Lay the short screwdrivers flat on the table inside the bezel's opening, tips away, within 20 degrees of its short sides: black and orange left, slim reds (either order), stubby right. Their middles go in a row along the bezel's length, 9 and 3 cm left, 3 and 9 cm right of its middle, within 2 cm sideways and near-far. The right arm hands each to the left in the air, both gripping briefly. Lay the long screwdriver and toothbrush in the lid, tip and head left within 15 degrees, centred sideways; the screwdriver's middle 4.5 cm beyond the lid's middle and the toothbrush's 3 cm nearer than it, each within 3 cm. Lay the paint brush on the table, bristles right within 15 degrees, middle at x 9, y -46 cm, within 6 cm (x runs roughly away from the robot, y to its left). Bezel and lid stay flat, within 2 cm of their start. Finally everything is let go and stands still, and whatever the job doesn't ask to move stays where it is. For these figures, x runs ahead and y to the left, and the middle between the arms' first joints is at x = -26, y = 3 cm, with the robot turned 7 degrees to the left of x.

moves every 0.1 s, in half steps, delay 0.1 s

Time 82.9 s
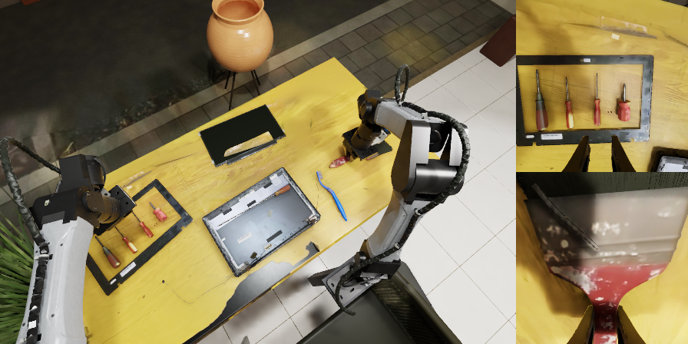C566 R577696354498600498546499411022 L412664298483595524571495570022

R502496501
R502496501
R500496500
R502496501
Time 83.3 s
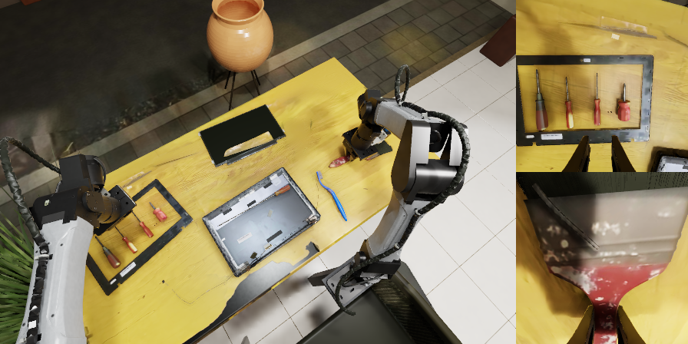C566 R577696354498600498545499411022 L412664298483595524571495570022

R502496501
R500496500
R500496500
R500496500
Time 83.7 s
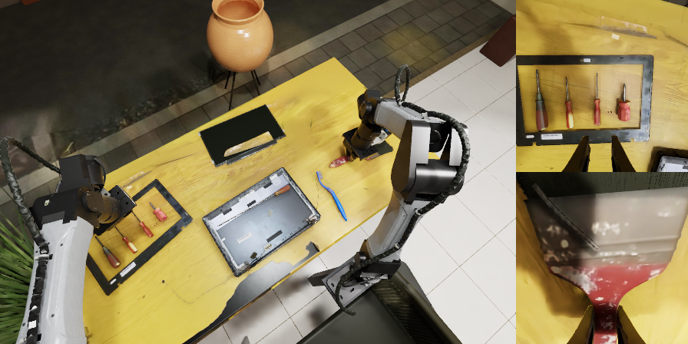C566 R577696354499600498545499411022 L412664298483595524571495570022

R500496500
R500496500
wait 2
R499496502
hold
R499496502
R501496503
R501496503
R501496503
R501496503
R501496503
R497502505
R494508506
R494508506500498500517
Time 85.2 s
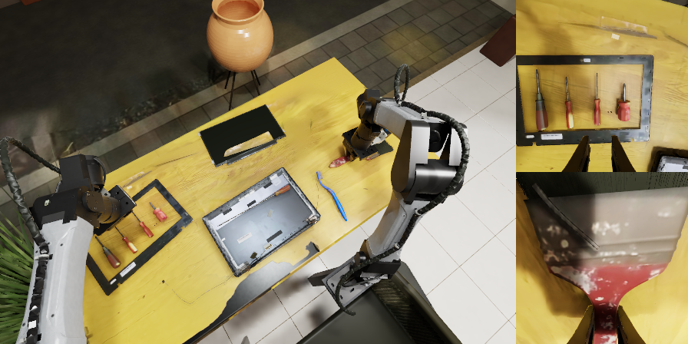C566 R577696354500600498545499411022 L412664298483595524571495570022

R495510504500500500517
R498510504500500500513
R500512500
R500512500
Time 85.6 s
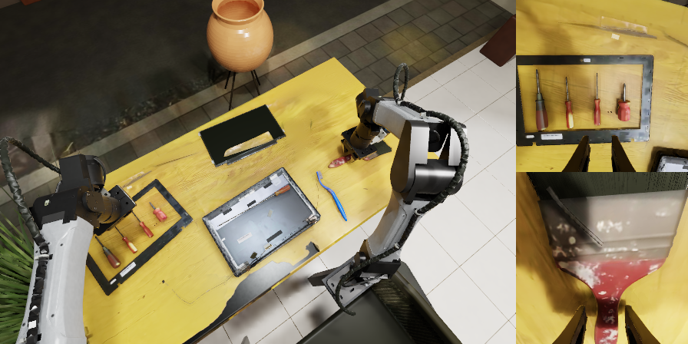C566 R576696355500600499546499411038 L412664298483595524571495570022

R500512500
R500512500
R498512499
R499494497
R500474496
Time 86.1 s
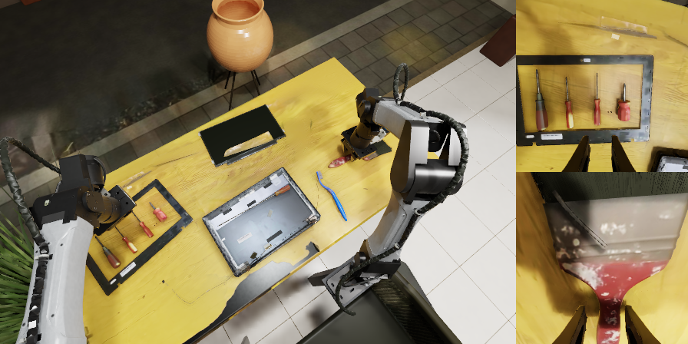C566 R576696355500600500546500411038 L412664298483595524571495570022

R497438494499484502500
R496404491504470502500
R487384473511446501500
R480372457515428501500
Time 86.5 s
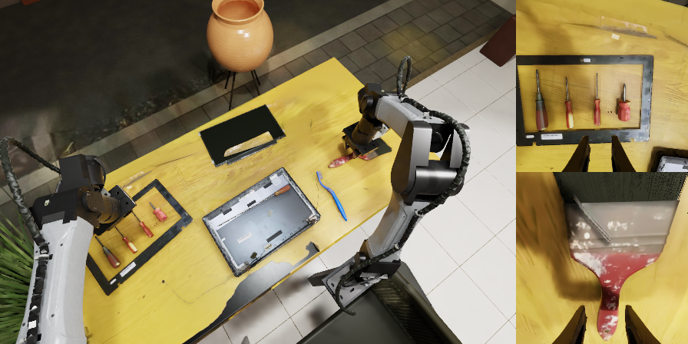C566 R576687355500600501554501416038 L412664298483595524571495570022

R467392438516416499500
R460422418513410498500
R454460403508408493500
R453476405511408492500
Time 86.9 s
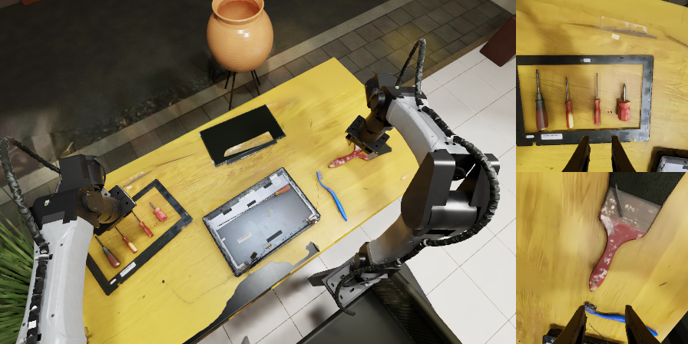C566 R571672346500599511583506444038 L412664298483595524571495570022

R453490409515408492500
R455496418518408491500
R459514424522410489496
R463530428524410488500
